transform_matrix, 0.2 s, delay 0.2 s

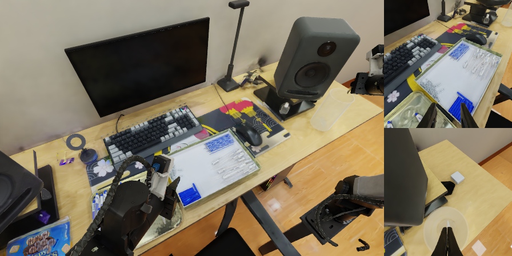R 261 -675 226, 64 -47 -61, -59 -80 0, 3. L 273 19 168, 54 -73 -43, -80 -59 0, 31. Camera 53 77 644, 56 -30 -77, -48 -88 0
right matrix: 0.494 -0.593 0.636 0.261 -0.362 -0.805 -0.471 -0.675 0.791 0.002 -0.612 0.226; gripper: 0.003
left matrix: 0.257 -0.805 0.535 0.273 -0.346 -0.594 -0.727 0.019 0.903 0.001 -0.431 0.168; gripper: 0.031

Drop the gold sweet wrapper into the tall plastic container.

right matrix: 0.450 -0.674 0.585 0.275 -0.409 -0.738 -0.536 -0.680 0.794 0.002 -0.608 0.185; gripper: 0.001
left matrix: 0.258 -0.804 0.536 0.273 -0.345 -0.595 -0.726 0.019 0.902 0.002 -0.431 0.168; gripper: 0.032
